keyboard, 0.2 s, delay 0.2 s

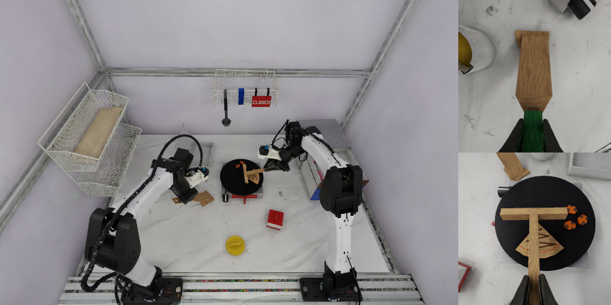R 170 758 555, -63 77 -5, -7 0 100, 11. L -148 769 423, 13 98 14, 69 2 -72, 17. Camera 890, 1 76 65, 100 -1 0

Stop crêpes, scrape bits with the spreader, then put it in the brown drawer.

R> x11 L> r1 x17
